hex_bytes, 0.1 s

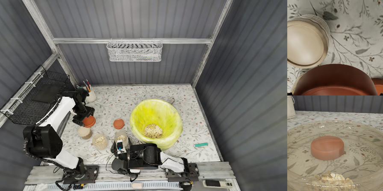R -148 836 305, -17 6 98, 99 -1 17, 93. L -377 730 405, 0 100 -1, 40 1 92, 84. Camera 883, 0 76 65, 100 0 0

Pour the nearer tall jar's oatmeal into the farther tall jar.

80080080080080080000080080080080080080040B
